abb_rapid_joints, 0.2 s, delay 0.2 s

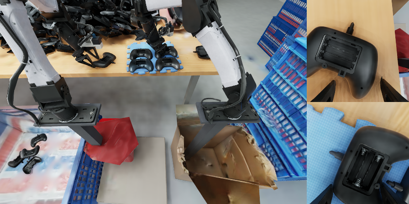R joints 41 144 127 -78 24 103, 396 -54 23, 20 -36 -91, -87 -49 0, 71. L joints 10 111 69 -56 28 106, 314 286 18, -4 -47 -88, -100 7 1, 68. Camera -249 -3 418, 59 -2 -81, -2 -100 1
T_ROB_R: MoveAbsJ [41.3,144.3,126.5,-77.9,24.3,102.8], vmax, fine, tool0;
T_ROB_R: g_MoveTo 71.0;
T_ROB_L: MoveAbsJ [9.8,110.7,68.5,-56.3,27.9,106.0], vmax, fine, tool0;
T_ROB_L: g_MoveTo 67.9;

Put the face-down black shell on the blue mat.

T_ROB_R: MoveAbsJ [41.4,143.6,125.9,-77.2,22.3,103.1], vmax, fine, tool0;
T_ROB_R: g_MoveTo 86.0;
T_ROB_L: MoveAbsJ [9.7,110.8,68.4,-56.2,27.9,106.0], vmax, fine, tool0;
T_ROB_L: g_MoveTo 61.9;
